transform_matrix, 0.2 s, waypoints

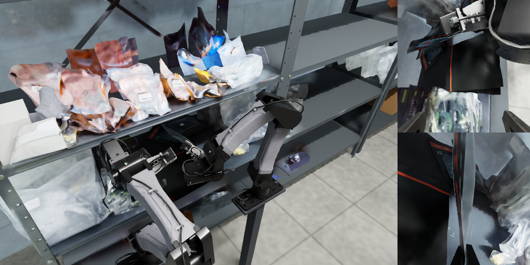R 203 -94 126, 88 -28 -37, 4 -75 66, 4. L 130 127 227, 46 -67 -58, -83 -10 -54, 84. Camera -467 357 856, 66 -43 -61, -55 -84 0
right matrix: 0.468 0.041 0.883 0.203 0.600 -0.748 -0.284 -0.094 0.648 0.663 -0.375 0.126; gripper: 0.004
left matrix: -0.312 -0.833 0.457 0.130 -0.731 -0.097 -0.675 0.127 0.606 -0.545 -0.579 0.227; gripper: 0.084

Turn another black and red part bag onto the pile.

right matrix: 0.381 0.047 0.923 0.184 0.841 -0.431 -0.325 -0.102 0.383 0.901 -0.204 0.127; gripper: 0.000
left matrix: -0.312 -0.833 0.457 0.131 -0.731 -0.097 -0.675 0.127 0.607 -0.545 -0.579 0.227; gripper: 0.085
